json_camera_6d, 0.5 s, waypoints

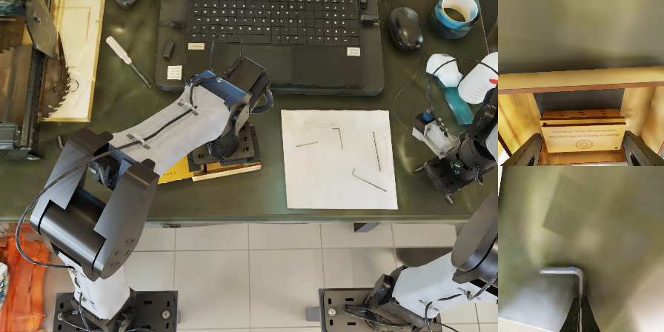R 361 27 873, -2 32 95, 88 -44 17, 4. L -47 -11 861, -2 32 95, 99 -15 7, 78. Camera 823, 3 -31 -95
{"right": {"position": [0.361, 0.027, 0.873], "rotation": [-0.474, -0.837, 0.273, 0.880, -0.443, 0.171], "gripper": 0.004}, "left": {"position": [-0.047, -0.011, 0.861], "rotation": [-0.161, -0.935, 0.316, 0.987, -0.146, 0.071], "gripper": 0.078}}

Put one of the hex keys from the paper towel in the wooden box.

{"right": {"position": [0.361, 0.012, 0.842], "rotation": [-0.482, -0.845, 0.231, 0.876, -0.466, 0.125], "gripper": 0.000}, "left": {"position": [-0.048, -0.029, 0.824], "rotation": [-0.123, -0.960, 0.252, 0.992, -0.125, 0.012], "gripper": 0.078}}
